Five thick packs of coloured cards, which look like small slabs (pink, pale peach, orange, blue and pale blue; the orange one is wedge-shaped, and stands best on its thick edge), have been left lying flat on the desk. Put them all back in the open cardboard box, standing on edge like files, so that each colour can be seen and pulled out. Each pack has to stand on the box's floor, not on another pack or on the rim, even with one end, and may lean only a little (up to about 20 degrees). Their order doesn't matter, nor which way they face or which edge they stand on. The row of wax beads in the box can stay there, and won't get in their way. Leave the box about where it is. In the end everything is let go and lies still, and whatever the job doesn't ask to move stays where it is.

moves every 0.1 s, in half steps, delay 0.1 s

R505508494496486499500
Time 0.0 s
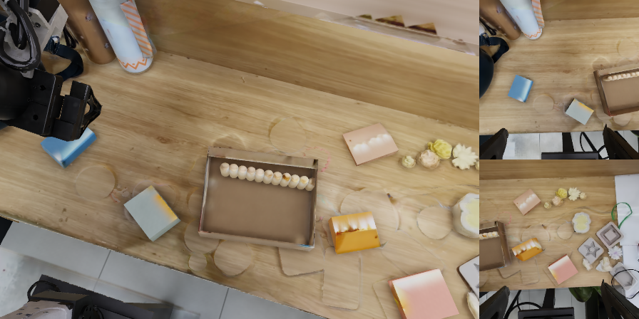C568 R578603265515588546595499469092 L441603310514588545595501468092

R509516489492474500500
R505526494489458499500
R497528503491448499500
R490532507491440499500
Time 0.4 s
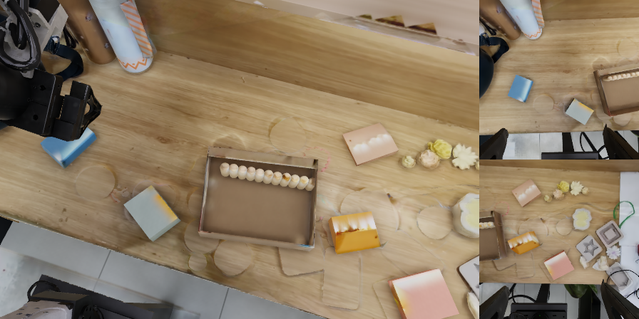C568 R580607264510590542598498482092 L441603310514588545595501468092

R488534508493440498500
R480540517495438497500
R473542521495436497500
R474546525496436499480
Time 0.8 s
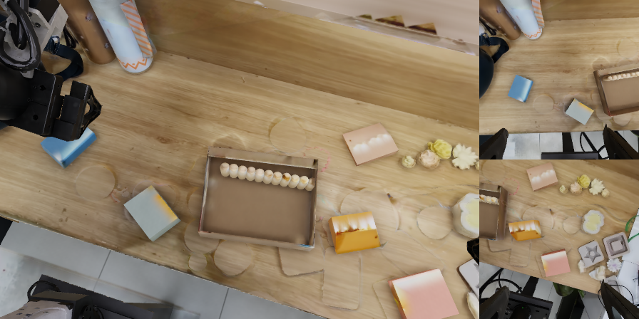C568 R578613264499593536599497510092 L441603310514588545595501468092

R475548527497436499480
R475552527497436499491
R472552525495434497500
R470554526495434497500
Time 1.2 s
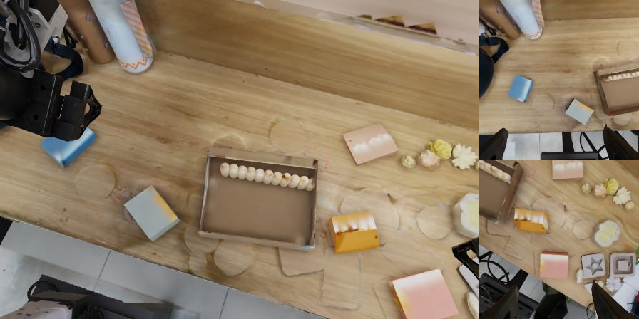C568 R576622267489595529592499538073 L441603310514588545595501468092

R471554528496436499500
R470554526496438499500
R470554526496440499500
R470554526496440499500
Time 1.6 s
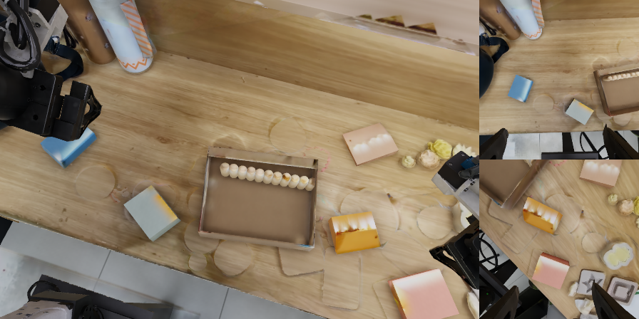C568 R572632270482596519577502564073 L441603310514588545595501468092

R470552526493440498500
R472554525493440498500
R475554527493440498500
R480544536498442494500
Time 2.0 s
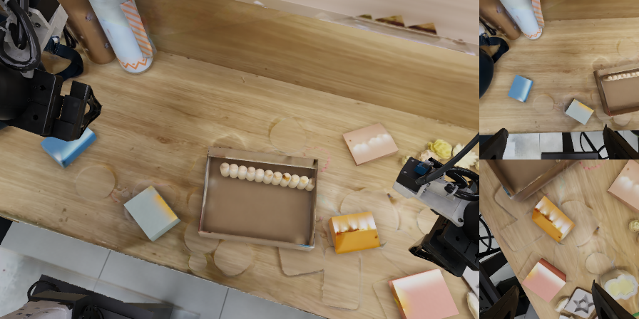C568 R567640274477597508556506583073 L441603310514588545595501468092

R483534545501442491500
R483530547503442491500
R484528551504442492500
R483530541500442494500
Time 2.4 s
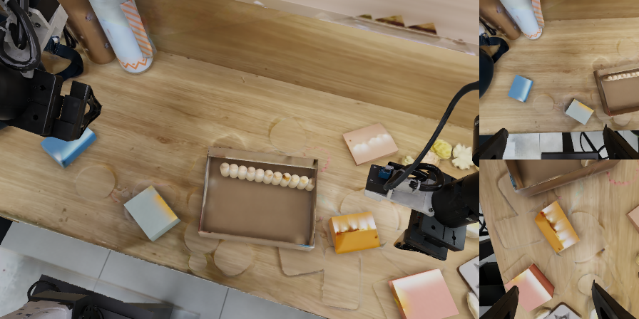C568 R564647278478598499534509594073 L441603310514588545595501468092

R484534534498442494500
R486532529496442495500
R488530529496442495500
R494528521499454496500
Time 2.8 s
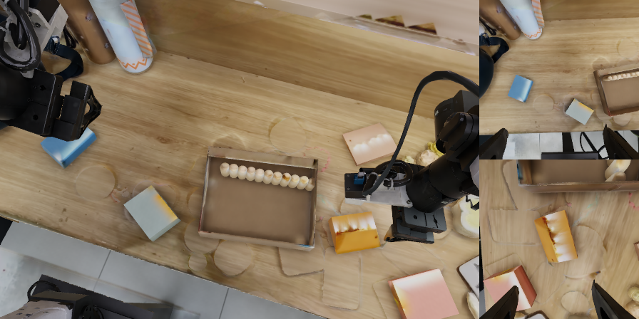C568 R561654283482598488504513599073 L441603310514588545595501468092

R496524508497468497500
R499518503499478498500
R499520503497484499500
R495524497496486501500
